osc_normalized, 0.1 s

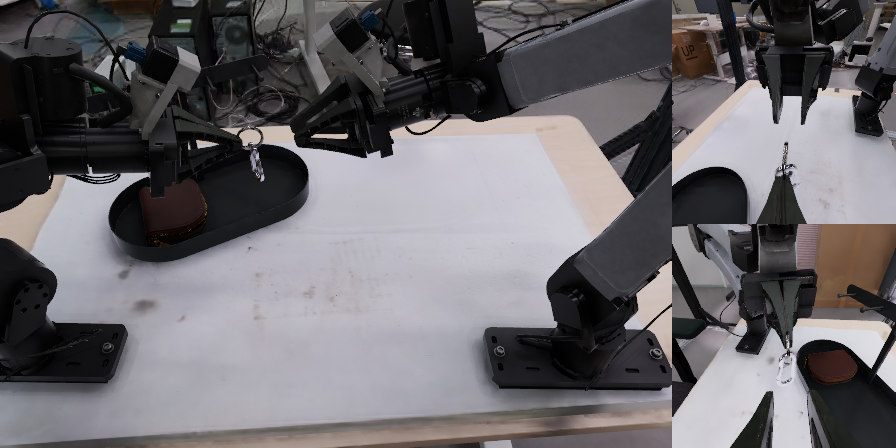R 171 3 201, -21 95 -22, 98 21 -2, 26. L 151 82 196, 31 -93 -21, -95 -31 0, 2. Camera -326 -36 550, 71 0 -71, 1 -100 1

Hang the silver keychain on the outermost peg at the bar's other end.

[0.000, 0.000, 0.000, 0.000, 0.000, 0.000, 0.46, 0.000, 0.000, 0.000, 0.000, 0.000, 0.000, 1.00]
